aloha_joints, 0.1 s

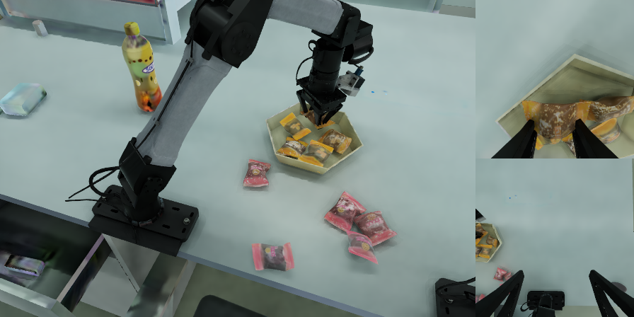R joints -12 76 97 -85 -5 -12, 271 -353 307, 45 1 -89, 2 -100 0, 95. L joints -37 131 107 -66 0 8, 353 46 36, 0 1 -100, -71 -70 -1, 46. Camera -279 25 551, 64 22 -73, 32 -95 -1
[-0.646, 2.286, 1.861, -1.149, -0.003, 0.141, 0.48, -0.212, 1.335, 1.693, -1.475, -0.095, -0.211, 1.00]

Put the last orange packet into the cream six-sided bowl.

[-0.648, 2.301, 1.854, -1.135, -0.008, 0.125, 0.46, -0.212, 1.335, 1.693, -1.475, -0.095, -0.211, 1.00]
